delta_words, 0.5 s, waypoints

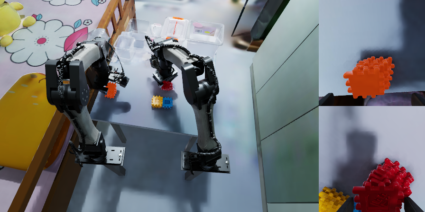R 31 776 537, 0 100 0, 81 0 58, 60. L -245 761 513, 0 100 -1, -27 0 -96, 94. Camera 828, 0 89 46, 100 0 0

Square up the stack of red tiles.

R left 1 up 1 ccw 1 close 13 L right 1 up 1 ccw 1 open 1
